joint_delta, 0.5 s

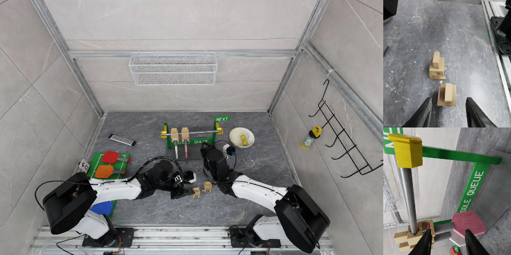R joints 40 76 32 23 24 92, 344 -105 174, 91 24 -33, -28 -20 -94, 43. L joints -50 87 34 14 28 19, 182 -39 93, 7 -84 -54, -99 -10 3, 44. Camera -128 -44 890, 64 0 -77, 0 -100 0

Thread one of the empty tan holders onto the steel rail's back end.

R504495521565556551501 L501495499524513505501
